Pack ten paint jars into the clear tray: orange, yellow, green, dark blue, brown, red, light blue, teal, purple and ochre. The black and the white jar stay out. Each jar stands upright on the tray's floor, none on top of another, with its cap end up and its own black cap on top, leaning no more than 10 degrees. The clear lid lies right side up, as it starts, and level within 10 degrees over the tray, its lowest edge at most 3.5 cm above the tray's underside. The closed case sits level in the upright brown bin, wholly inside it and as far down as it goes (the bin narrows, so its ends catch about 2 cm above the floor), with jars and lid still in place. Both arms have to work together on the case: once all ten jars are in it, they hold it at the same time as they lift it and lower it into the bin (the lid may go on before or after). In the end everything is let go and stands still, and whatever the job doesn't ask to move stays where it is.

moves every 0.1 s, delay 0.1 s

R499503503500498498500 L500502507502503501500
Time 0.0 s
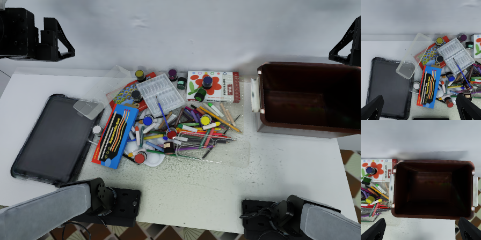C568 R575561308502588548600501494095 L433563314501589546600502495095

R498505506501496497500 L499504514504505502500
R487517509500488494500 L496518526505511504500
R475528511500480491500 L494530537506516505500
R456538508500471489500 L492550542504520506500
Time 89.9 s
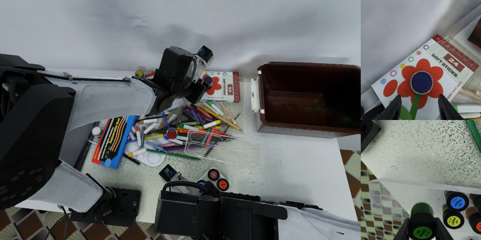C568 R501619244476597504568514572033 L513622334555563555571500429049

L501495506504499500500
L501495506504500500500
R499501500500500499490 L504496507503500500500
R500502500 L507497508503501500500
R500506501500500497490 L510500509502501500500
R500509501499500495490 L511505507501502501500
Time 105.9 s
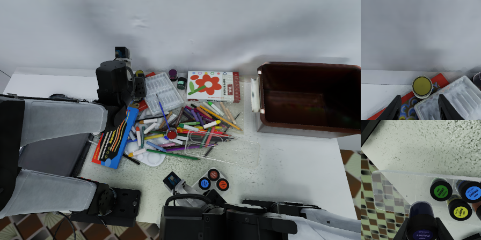C568 R503619240476597502569515571034 L456623344501553585600501498049

R498501499 L502499505501501500500
R496501498500499498490 L504499509500501499500
R494505496500498496490 L504503513499501499500
R493508495500497494490 L504506514498501499500
R495511495499497493490 L503511511497500499500
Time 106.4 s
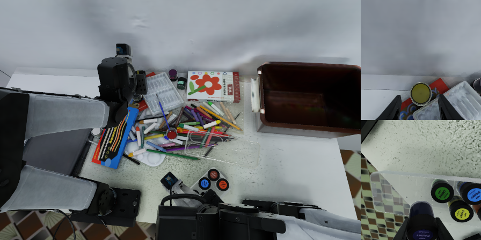C568 R502621239480598502569512572034 L456623348501552585600501498049

R496512496499498493490 L502513509496500500500
R496514498499499492490 L501515508496500500500
R496517498499499490490 L501516508496500500500
R501519498499500490490 L501515504496500500500
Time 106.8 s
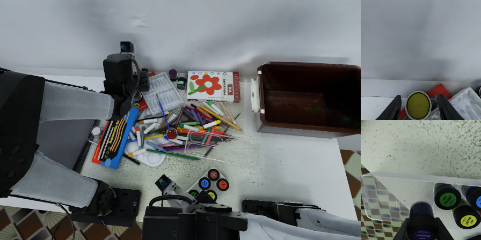C568 R500626239490599501569506572034 L457627351501555583600502498049

R506519499499500490490 L500512502497500499500
R517516503499502492490 L500506500498500499476
R525515506499505493490 L500504500499500499476
R531513508499506494490 L500502500499500499487
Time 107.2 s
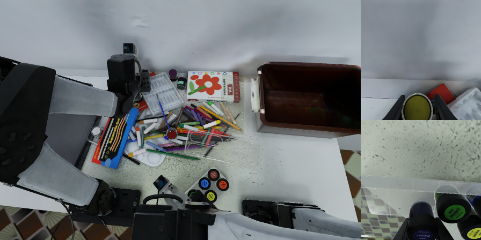C568 R501630239498600501569501572034 L457629351501557582600502498036

R535512510499508494490 L500503500499500499494
R526506507500506497490 L500503500499500499494
R524506504500504496490 L500503500499500499494
R519506501500502495514 L499502498499500499504
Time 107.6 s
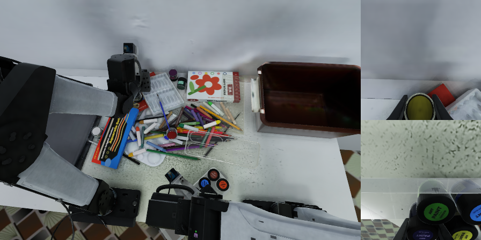C568 R507632242499600501574500567034 L457629351501557582600502498033

R518506501499502495507 L499500496
R517506501499502495500 L500488491502501498500
R515504500499501496500 L500475487505501496500
R514504499500501496500 L507470481503502489500
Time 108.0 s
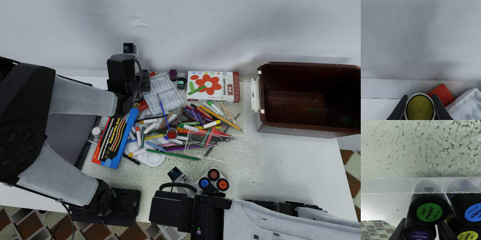C568 R508632243500600501575500566041 L457628351501557582600502498033

R514504498500500496500 L514469480501502483500
R515499498500500500500 L526478476493503473500
R516494498501500503500 L535488469485504465500
R511484498501500511500 L541490461478505459500
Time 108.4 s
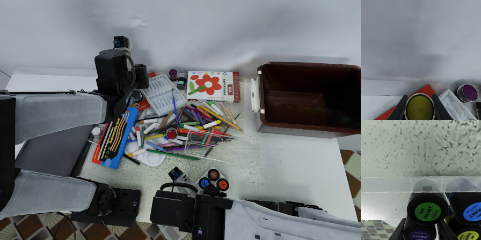C568 R509632243498600501575501566041 L462617346513553583598482496033

R506477498502500517500 L547486457475506456500
R497475503502503521519 L549480454473506455500
R490477506501506522519 L549476453471505455500
R482473519501512527511 L546476449467505456500
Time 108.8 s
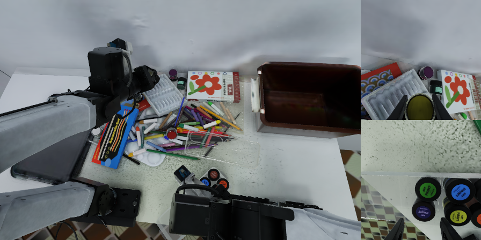C568 R507622244475597504574516566059 L475611335540558570582443500033

R476468529501517532500 L544476446464505458500
R474458539503520539500 L540477442461505460500
R474451543506520543500 L538476439459505462500
R481447545509519544500 L534476436457505464500
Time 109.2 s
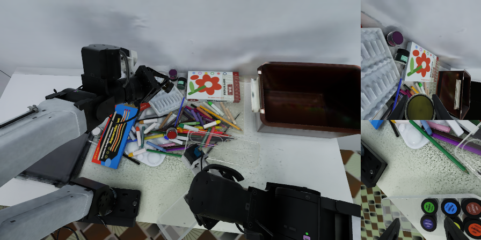C568 R503610256445582518576539551059 L486604322565557550555419521033

R486444546512518544500 L531475435455506466500
R495443544515517543500 L526476433452507468500
R502443542517516542500 L523478430450508470500
R509451534517513536500 L518481431451509475500
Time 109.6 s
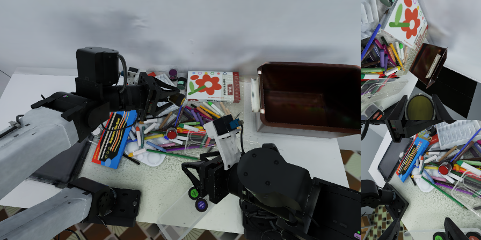C568 R503597270427555541568560542059 L494598308582549530532418547033

R513457527517511530500 L513485432453509478500
R507466516512506521500 L508491444462508484500
R500475509508502513500 L504495455471507489500
R491487506501499506500 L502496470481506493490
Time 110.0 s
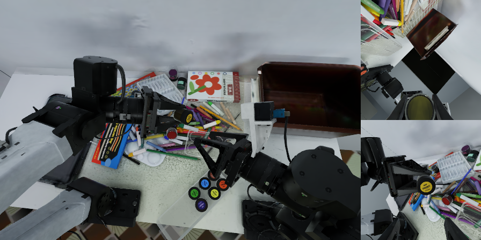C568 R509586279424528559558570542059 L498593293592539509520434573033

R486496506497498501500 L501498479487504495504
R486499506496497499500 L500500484491503497500
R488495504498498501500 L500501486493503497500
R492488502501498504500 L500501487494503498490
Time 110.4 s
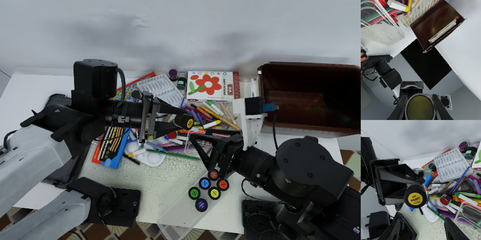C568 R507589281426536557562569538059 L499592290593536505519440578033

R494485500503498506500 L500502487495503498490
R494484500503498506500 L500502488495503498504
R495484500503498506500 L499502488495503498500
R495485500503498506500 L499502488495503498500
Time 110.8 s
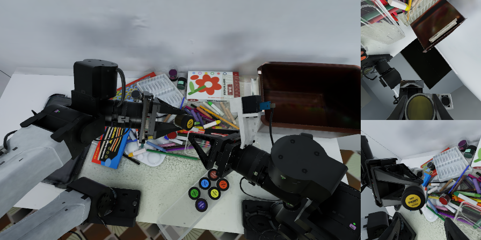C568 R506589282426536557562569538059 L499592290593535504519441578033

R495485500503498506500 L499502488495503498490
R494485499503498506500 L499502488495503498504
R494485499503497506500 L499502489495503498500
R494485499503498506500 L499502490496502499500
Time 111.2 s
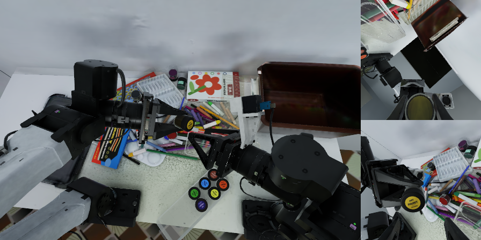C568 R506589282426536557562569538059 L499592289594535503519442579033

R495485499503498506500 L500502492497502499490
R494485499503498506500 L500502492497501499490
R495485500503498506500 L499502493497501499504
R495485500503498506500 L499501493497501499500
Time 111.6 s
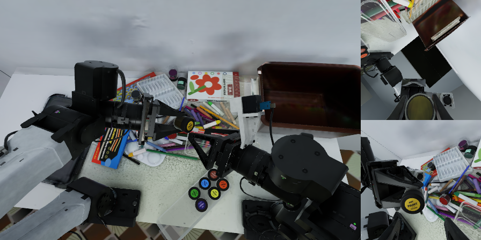C568 R506589282426536557562569538059 L499592288594535502520442579033

R495485500503498506500 L500500494
R494485499503498506500 L500500494498501499490
R494485499503498506500 L500500494
R495487499502498505500 L500500494498502499504
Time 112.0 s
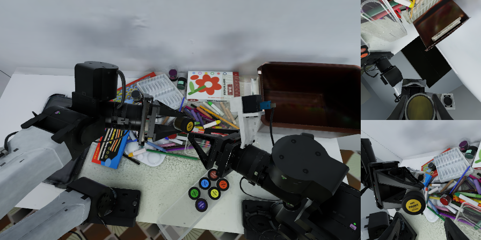C568 R506589282426535557562569538059 L499592288594535502519443580033

R496488499502498505500 L500501494
R496489499502498505500 L500501494
R496490499502498504500 L500500494498502499490
R496491499502498504500 L500500494
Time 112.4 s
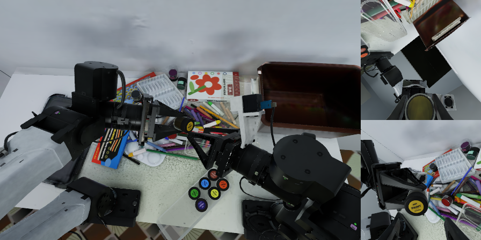C568 R506588282425534557561569539059 L499592288594535502519443580033

R496491499502498504500 L500501494498502499504
R496491499502498504500 L500500495
R496492498501498504500 L500500495
R497492498501498504500 L500500494
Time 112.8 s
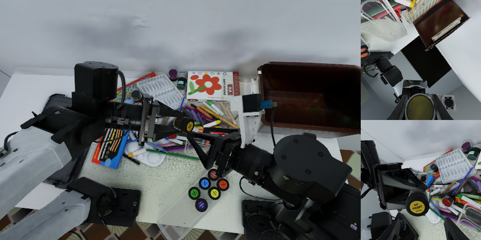C568 R506588282425533557560570539059 L499592288594535502519443580033

R497492498501498503500 L500500495498501499490
R495490501501499502500 L500501496
R494488504501499501500 L500501498499500500504
R490492507499499498500 L500501498
R488498510497499496500 L500501497
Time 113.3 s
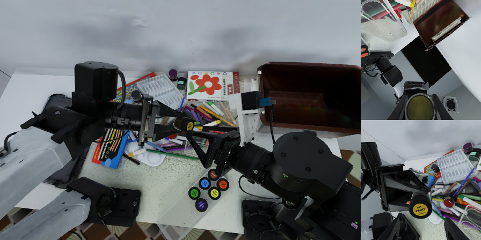C568 R505586282425534556560570539059 L499592288594535502519443580033

R486502509496499495500 L500501497500500500490
R487503508496498496500 L500501497
R489503505497498497500 L500501498500500500504
R491502503498498498500 L499501498
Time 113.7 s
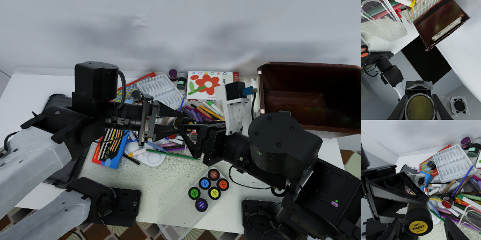C568 R500589286428544553566567534059 L499592288594535502520443580033

R494500501499498499467 L499501498
R496498499500498500467 L499501498
R497497498501499501482 L500501498499500500490
R500501499501500500492 L500501497
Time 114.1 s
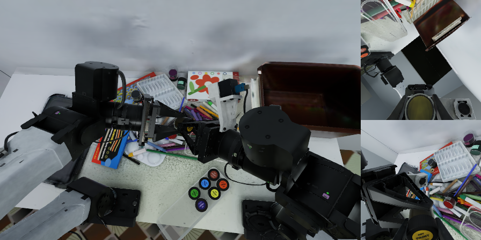C568 R499589286427545551566567534034 L499592288594535502520443580033

R500501500501500500492 L500501497499501499504
R500501500501500500493 L499501498
L499501497499500499518
L500501497499501499518
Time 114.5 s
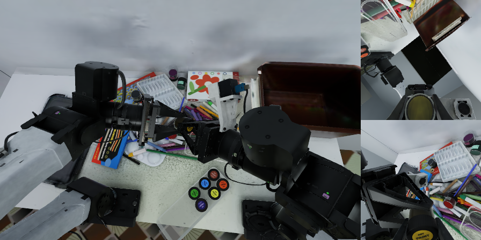C568 R499589286427545551566567534034 L499592288594535502520443580035

L500501496499501500512
L500501497
R501502499 L497502496499499499500
R502503498 L493503496500498499500
R507502494 L484501495504493498500
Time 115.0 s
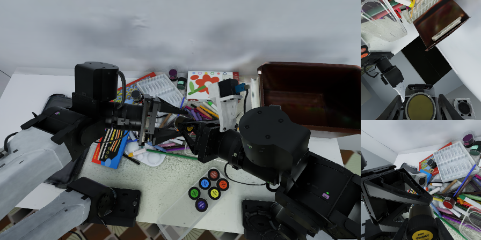C568 R499590286427545552566567534034 L499592288594535502519442579050

R512498491503501502490 L475497496509489497500
R509502484499498497490 L470494499513485498500
R504512479494495490490 L470493502516484499500
R493526465488488480490 L478500507512487508500
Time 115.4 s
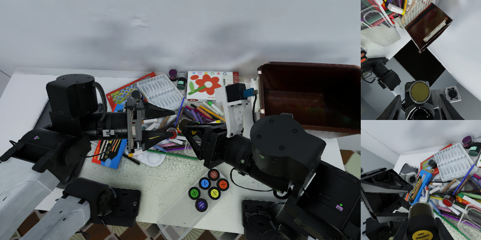C568 R501590282427545551566566536034 L490588287593529521506430571050

R488529454486483474490 L484508512508489516500
R489532444486478469490 L492517515504495527500
R496537439487476465490 L495518517504499534500
R507541437490476463490 L495525514504505541500
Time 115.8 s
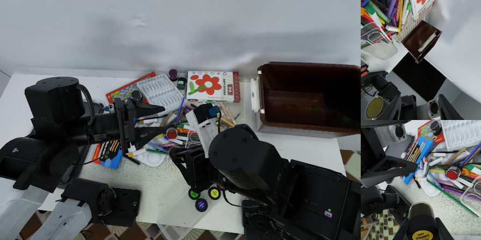C568 R494599266434571526573552545034 L488589291585543529515427566050

R514541436493475462490 L492534510505508545500
R519538443496476465490 L486542505506513548500
R521535449499477468490 L482545502507518550500
R516526465500483476490 L479546501507523551500
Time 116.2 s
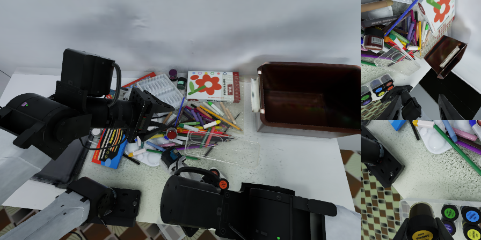C568 R494610247455589506572531562034 L489598293567571521548437562050

R511518476501488481490 L478543500508527550500
R505512490501495486490 L481539498506527544500
R501509497501498489490 L484535497504525538500
R502508500500500491490 L488526499501519528500
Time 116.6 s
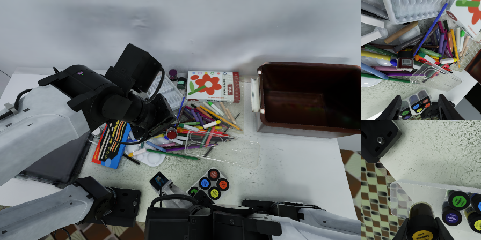C568 R495617239473596502567518572034 L488613291531595508587468538050

R503506501500500493490 L493519502500513520500
R505503501500500495490 L495514504499507514500
R505501501500500496490 L496511505498504511500
R505500501500501496490 L496509503498502508500
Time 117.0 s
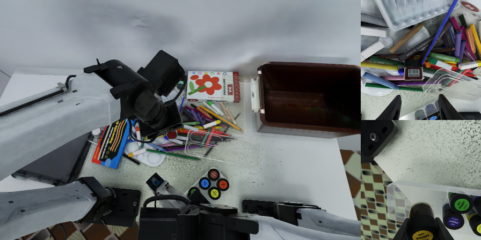C568 R495619239476597502567516572034 L488618292519598504594480529050

R505500501500501496490 L495506501498502507500
R505499501500501496490 L494503500499501505500
R505499501500501496490 L494501500499501505500
R505499501500501497490 L494501499500501505500
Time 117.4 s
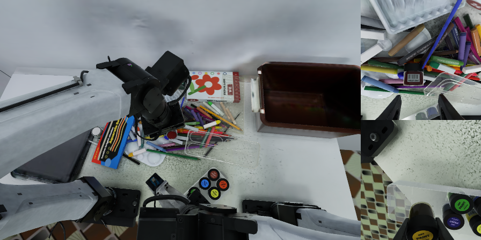C568 R494619239476597502567516572034 L489620293517599502594483529050

R506500501500501496490 L494501499500501505500
R506500501500501496490 L493501499500501505500
R506500501500501496490 L493501499499501504500
R506500501500501496490 L493501499499501504500
R506500501500501496490 L493501499499501504500
R506500501500501496490 L494501498499501504500
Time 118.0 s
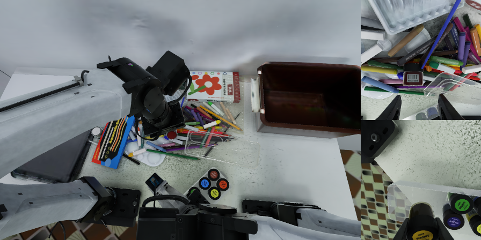C568 R494619239476597502567515572034 L489620293516599502595484528050

R505500501500501497490 L494501498499501504500
R504500500 L495501499499500504500
R502501500 L495500499500500504500
R502500501 L495500500500500504500
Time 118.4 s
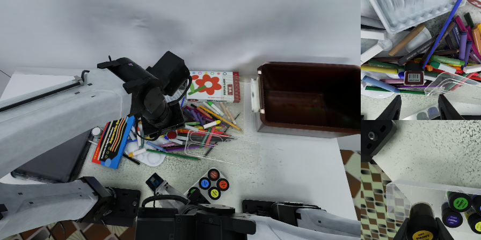C568 R495619239478597502568514572034 L489620293516599502595484528050

R501500501 L494500500500500504500
L495500500500500503500
L495500500500500503500
L495500500500500503500
L495500499500500503500
L495500499500500503500
L495500499500500503500
L495500500500500503500
L495500500500500503500
L496500500
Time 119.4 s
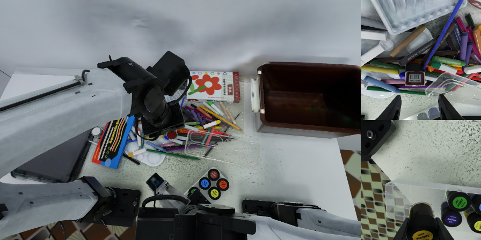C568 R495619239478598502568514572034 L488620293515599502595485528050

L496500500
L497500500
R500502499 L498503499499505502500
R500504499500501498490 L499505499499511503500
R501508499500501496490 L499510498498511504500
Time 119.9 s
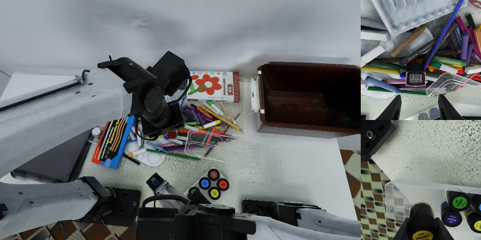C568 R495619239479598502568514572034 L488621293514599501596486525050

R501512499499501494490 L499513497496510504500
R500513499499500493490 L499515497495507505500
R498513499499500494490 L500515498495505505500
R498515499499500493490 L501515498495503505500
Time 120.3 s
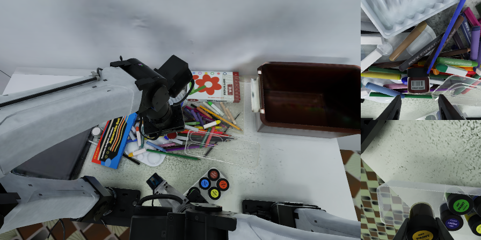C568 R495623239486599502570509571034 L488625292509599495598492518050

R499518499499500491490 L501516497494502505500
R500518499499500491490 L500513498495501504500
R501518500499501492490 L500511498496501504500
R505514505499503493490 L500505498498501502476
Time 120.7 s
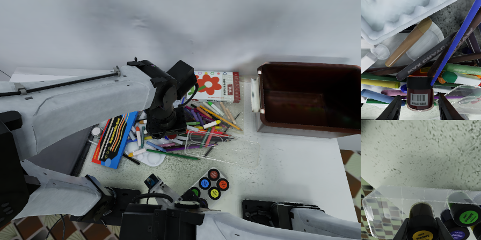C568 R495628239495600501570503571034 L488630291505599490598496518050

R507511509499504495490 L500502499499501501476
R508509512499506496490 L500500499500501501487
R510508513499507496490 L500500499500501501494
R510508509499505496490 L500500499500501501494
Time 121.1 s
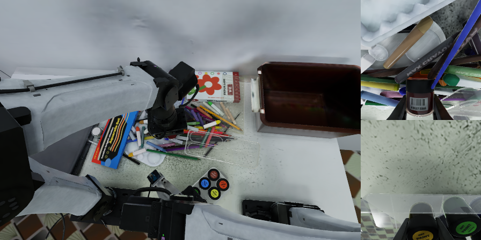C568 R496631242499600501573500568034 L488630291505599490598497517033

R509507506499503497490 L499500499499500501494
R508506502499502497514 L499500498500501501504
R508506501499501497506 L499500497
R508506500499500497500 L501494491501503499500
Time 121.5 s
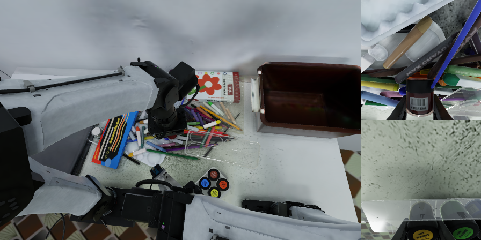C568 R496632244500600501576499566040 L488630291504599490599497517033

R509506499499500497500 L503489487503505497500
R509505499499500497500 L504481484505506495500
R510506499499500497500 L503476483507506493500
R510498498500500501500 L501473488508504491500
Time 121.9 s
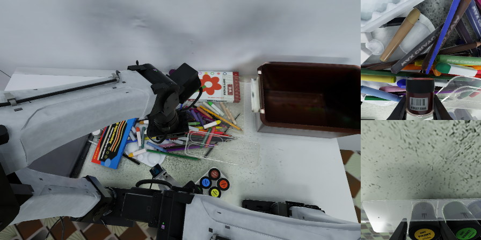C568 R496632244500600501576499565040 L490627289507600495599493512033

R511491498500500504500 L497472492508502491500
R509481496500503511500 L496482494505501494500
R506473495499507516500 L496491494502501497500
R507474495496515519520 L496499490498507499500
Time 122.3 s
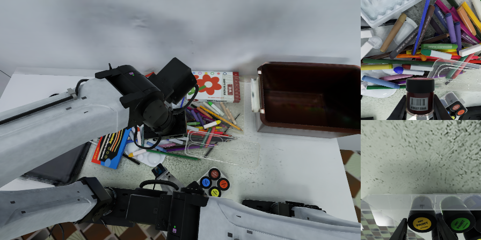C568 R498628244493600502576504564040 L491617289517598505598482508033

R508477496492523521520 L496501486496512499500
R510474501489528526512 L499495483496524495500
R509468506488532532500 L501489481496533491500
R505460513489531537500 L504482480498541486500
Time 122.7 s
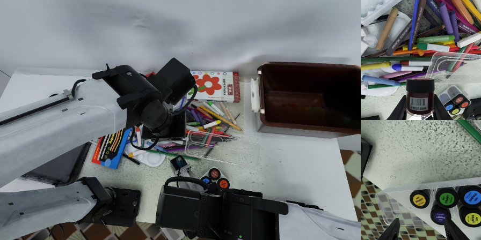C568 R502616246465594503586530542059 L491616285520598499597480491033

R501456516490529540500 L505476483500545482500
R499455521491525541500 L508472485503547478500
R498454523493521542500 L510470486505547475500
R497451529497518544500 L511471486508547472500
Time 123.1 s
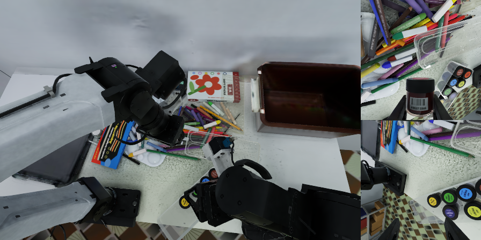C568 R505603253435575514576563515059 L492612282531594490584467458033

R496448532501516545500 L511471485510547471500
R499451536506514542500 L512470486513546469500
R501454539509513538500 L513469487516545467500
R501467531509509529500 L512469489519542465500
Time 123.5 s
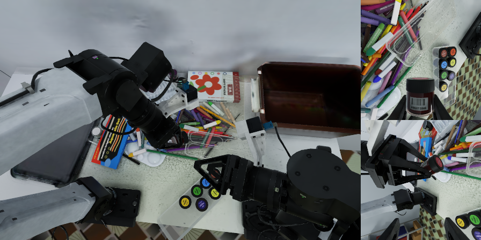C568 R509591267417543536546589499059 L493606279546586480549456425033

R500476523508506521500 L512469490521541463500
R497483510507500514500 L511471491523539462500
R496486503506498509500 L511473490524538462500
R496488500506497506500 L508477490524533464500
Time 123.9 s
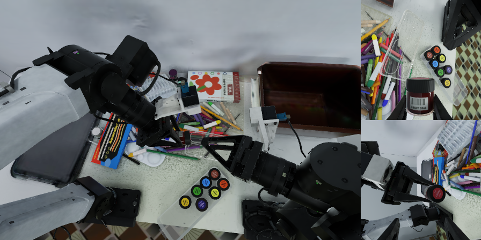C568 R511587275416528547530595498059 L495599278563574476505466406033

R496491498505496505500 L506479490524529466500
R494492498504496504500 L504483491519521472500
R493491498503496503500 L503485493514514477500
R488496500499494500500 L503489494508509484500
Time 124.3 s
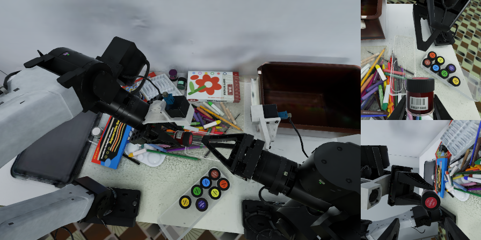C568 R511586275416526547528596499059 L496595277573563473474489404033

R484499502496494498500 L503491495504505488500
R484497502497493498500 L503492495501503491500
R486494500499494500500 L503493495499501493500
R491489499503496503500 L502494495498501494500
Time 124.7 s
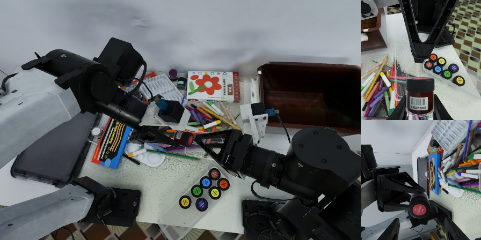C568 R508590276416536542535593490059 L496594277576559473468498405033

R493486498505496504500 L502494495498500494500
R494485498505496505500 L502494495498500494500
R495485499505497505500 L502494495497500494500
R495485499505497505500 L502494495497500494500
